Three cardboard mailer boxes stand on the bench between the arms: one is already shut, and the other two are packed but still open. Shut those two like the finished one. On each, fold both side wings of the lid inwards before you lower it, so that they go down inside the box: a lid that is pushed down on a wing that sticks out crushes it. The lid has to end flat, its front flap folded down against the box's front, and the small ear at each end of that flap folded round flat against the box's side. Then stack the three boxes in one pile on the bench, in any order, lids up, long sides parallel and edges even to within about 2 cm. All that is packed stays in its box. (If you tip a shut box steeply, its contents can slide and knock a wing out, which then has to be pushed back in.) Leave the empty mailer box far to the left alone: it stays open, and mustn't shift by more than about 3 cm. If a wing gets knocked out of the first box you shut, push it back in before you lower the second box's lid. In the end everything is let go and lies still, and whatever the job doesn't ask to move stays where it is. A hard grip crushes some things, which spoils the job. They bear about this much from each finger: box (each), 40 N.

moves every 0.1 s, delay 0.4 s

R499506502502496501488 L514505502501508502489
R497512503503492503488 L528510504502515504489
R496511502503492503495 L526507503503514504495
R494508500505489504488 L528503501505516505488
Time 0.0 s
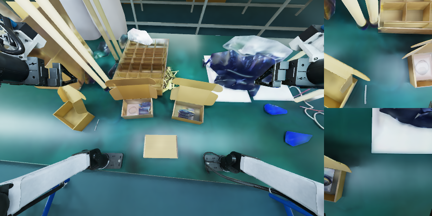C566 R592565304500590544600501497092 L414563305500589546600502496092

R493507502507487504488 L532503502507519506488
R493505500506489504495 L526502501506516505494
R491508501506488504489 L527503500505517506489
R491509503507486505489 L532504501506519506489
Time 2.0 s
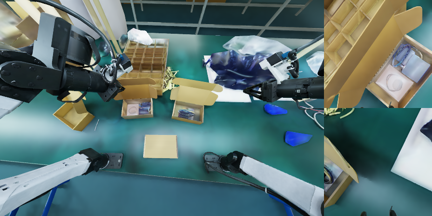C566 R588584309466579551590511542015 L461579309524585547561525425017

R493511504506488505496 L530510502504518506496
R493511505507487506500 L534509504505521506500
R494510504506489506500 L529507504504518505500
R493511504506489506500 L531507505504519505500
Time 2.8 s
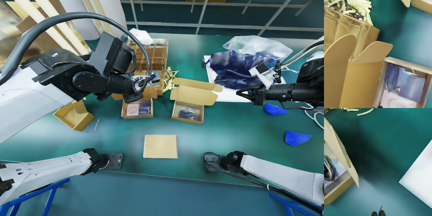C566 R586592311450573547578514561000 L479588310529586541527534410000

R494508504507490506500 L537495508506519500500
R494509504507490506500 L535498506504520501500
R494508504507490506500 L535496508505520500500
R494509503506490506500 L537496509505520499500
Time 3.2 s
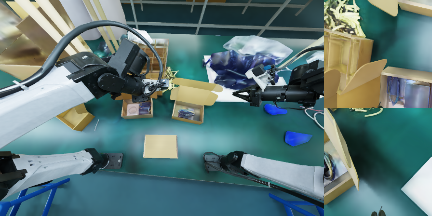C566 R585596312443570544571514569000 L487592312531587538509537408000

R496505502505493505500 L529495505504515498500
R496502503506494504500 L526493504504514498500
R496500502505495504500 L525491505504513497500
R496501502504495505500 L526492506503512497500
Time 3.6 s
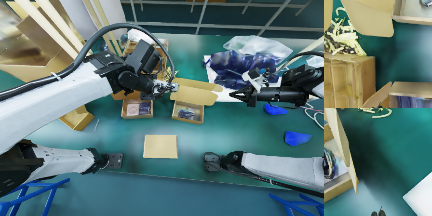C566 R584600313437566541563514576000 L496596315533588534491539408000

R497501502504496505500 L524493505503511498500
R497499503504496505500 L523493504503510497500
R498498503504497504500 L521492503503510497500
R498498504504497504500 L521492503502509497500
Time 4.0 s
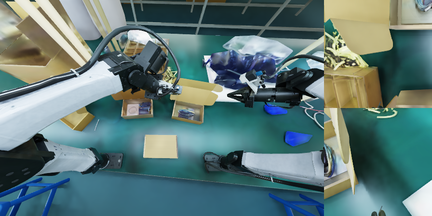C566 R584603314433564538557512581000 L501598317534588532479540411000

R499497505504497504500 L521492503502509497500
R499496505504498504500 L519492502502508497500
R499494505504499503500 L516491500502506497500
R499493505504500503500 L514490500501505496500
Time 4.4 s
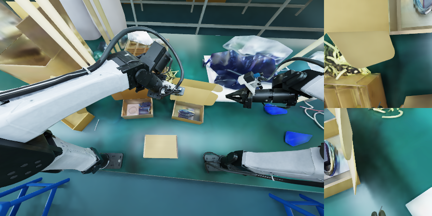C566 R583605314431562536554513583000 L503599318535589530473540413000

R500493504504500503500 L513489500501504496500
R500493504503500503500 L513489500501504496500
R500494504503500502500 L512490500501504496500
R500496503 L509493499501503497500
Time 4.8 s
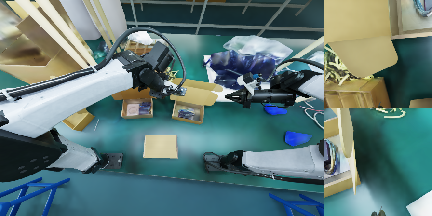C566 R583606314429562535552513584000 L505600318535589530470541414000

L506496499
L504497500
L502498501
hold
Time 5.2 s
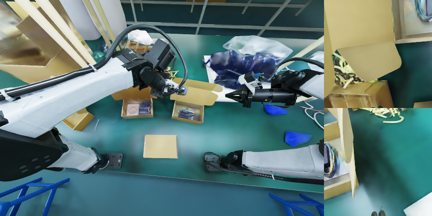C566 R583604315428559536552511585000 L507598319538588530469542415000

hold
hold
L499509512498497501500
L497518524495494503500
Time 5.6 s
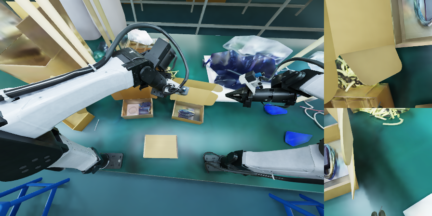C566 R583604315428558537552511585000 L509597318539587529468543416000

L495527533493491504500
L491523526493491504500
R487507504 L497514517495492504500
R474512509 L506504511497493504500
R461517509497501501500 L511501512498492505500
R467511500494501503500 L506504507499493505500
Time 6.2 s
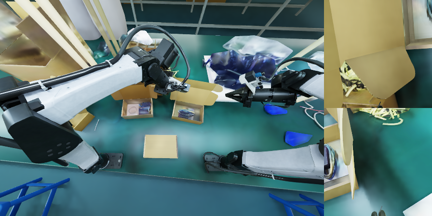C566 R583604315428558537552511585000 L510603325536589527469539413000

R473503495493503503500 L498505499497497505500
R476499495496503500500 L489503493494500505500
R483497489495500497500 L491499487496507499500
R494496482494499495500 L494497480497514492500
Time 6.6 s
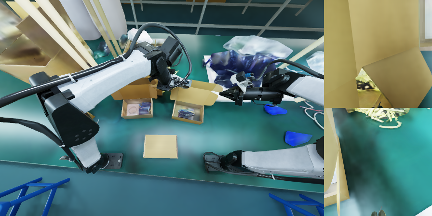C566 R577608320428558538551507586000 L513605329532591525472534410000

R502494476494498492500 L497498476495513486500
R505487475498495489500 L500490477493510482500
R499483480502494488500 L504482482493502482500
R495485486505494489500 L505482481492497485500
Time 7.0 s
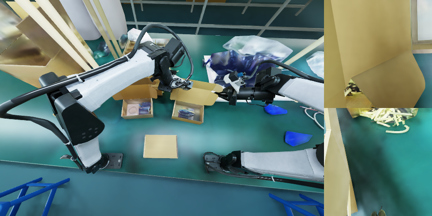C566 R571609318428559535551512585000 L513607327531593520468530410000

R490489488503495491500 L505484482492494489500
R488492488501496493500 L502485484492493492500
R487495492501497494500 L501488488491493492500
R488497495500498495500 L501491490491494493500
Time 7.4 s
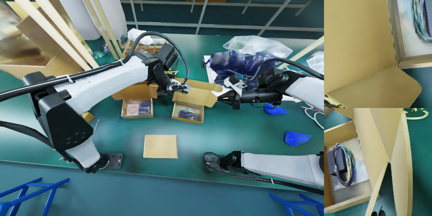C566 R570606310430566528549516585000 L516608322547588512465531412000

R488499496499499496500 L500493490490495493500
R489499497499500497500 L499495492490495493500
R490498498 L499496493490495494500
R491498498 L499498493491497493500
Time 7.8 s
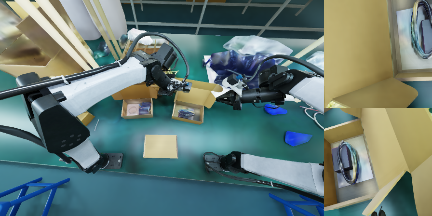C566 R567604308433569526546512588000 L518606320553584509472528408000

R491499497 L498500494493498492500
R493500497 L495502495494498495500
R495500495 L493501492494499498500
R496501495 L494498494496499499500
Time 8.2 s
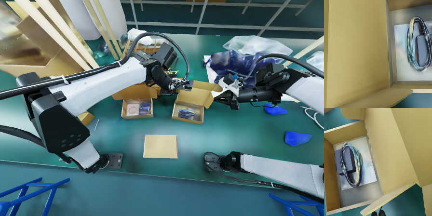C566 R565604308433571524545513588000 L521604318559581504475523406000

R496501495 L493498495497498499500
R496501495 L493498495497498499500
R496501495 L494497496497498499500
R497501496 L496492500
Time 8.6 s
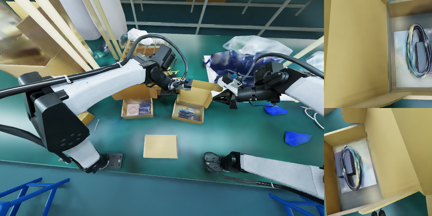C566 R564603309434571525546513588000 L522605318563578502476522405000

R499501497 L497492501
R500501498 L498495500
R500501499
L499503500
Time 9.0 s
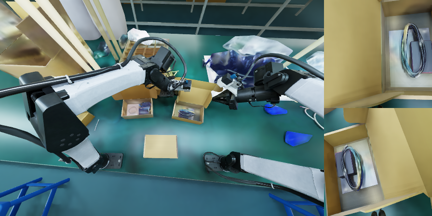C566 R563603308434571525546512588000 L521606317563578500477518404000

L499503500
L499502500
L499502500
hold
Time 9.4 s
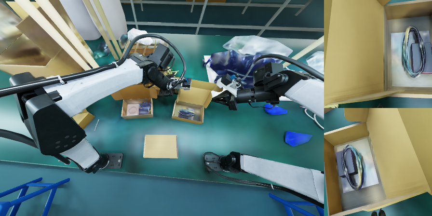C566 R563603307435572525546512588000 L520604317564577501478519404000

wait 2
R497500501 L494499498504500503500
R494500502 L489496496508499505500
R495500501 L484496491511499505500
L483496488512500504500
R515499495496500502500 L486499487510501502500
R529498491493500503500 L490503487507501501500
R541495493494500505500 L492505487505502501500
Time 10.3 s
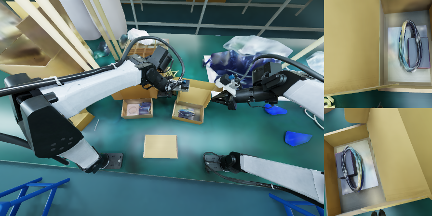C566 R561603308435572525546511588000 L517605315561579502479519404000

R533495503501498504500 L496504490504502501500
R528501516501496505500 L497502491504502500500
R526506526499496506500 L496502490503502499500
R531511533496498508500 L494503487502502499500
